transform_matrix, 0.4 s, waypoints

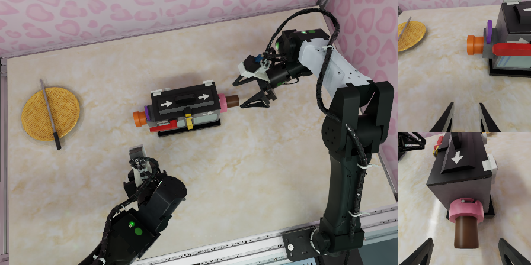R 437 -183 82, -9 87 -49, 98 -1 -19, 78. L 292 121 93, 82 10 -56, 8 -99 -7, 29. Camera 156 3 767, 27 -6 -96, -21 -98 0
right matrix: 0.171 0.981 -0.092 0.437 0.499 -0.006 0.867 -0.183 0.850 -0.194 -0.490 0.082; gripper: 0.078
left matrix: 0.564 0.082 0.822 0.292 -0.008 -0.994 0.105 0.121 0.826 -0.065 -0.560 0.093; gripper: 0.029

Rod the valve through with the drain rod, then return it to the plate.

right matrix: 0.171 0.981 -0.090 0.437 0.498 -0.007 0.867 -0.183 0.850 -0.193 -0.490 0.082
left matrix: 0.792 0.150 0.592 0.338 0.003 -0.970 0.242 0.276 0.610 -0.190 -0.769 0.079
